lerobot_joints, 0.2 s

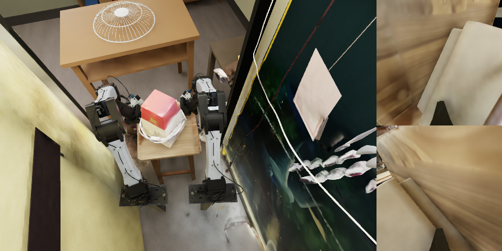R joints 4 135 101 -70 -45 0, 388 -6 31, -22 70 -68, -12 -71 -69, 0. L joints 19 127 93 -79 38 27, 348 157 51, -10 -68 -72, 3 -73 68, 0. Camera -133 -47 913, 46 -1 -89, -3 -100 -1
{"right_j1.pos": 3.8, "right_j2.pos": 134.9, "right_j3.pos": 100.8, "right_j4.pos": -70.0, "right_j5.pos": -45.1, "right_j6.pos": -0.5, "right_grip.pos": 0, "left_j1.pos": 18.7, "left_j2.pos": 126.9, "left_j3.pos": 92.5, "left_j4.pos": -79.2, "left_j5.pos": 38.0, "left_j6.pos": 27.2, "left_grip.pos": 0}

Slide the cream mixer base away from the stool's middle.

{"right_j1.pos": 4.3, "right_j2.pos": 136.3, "right_j3.pos": 103.3, "right_j4.pos": -69.9, "right_j5.pos": -44.5, "right_j6.pos": 0.7, "right_grip.pos": 0, "left_j1.pos": 18.4, "left_j2.pos": 126.9, "left_j3.pos": 92.7, "left_j4.pos": -78.1, "left_j5.pos": 38.2, "left_j6.pos": 26.9, "left_grip.pos": 0}
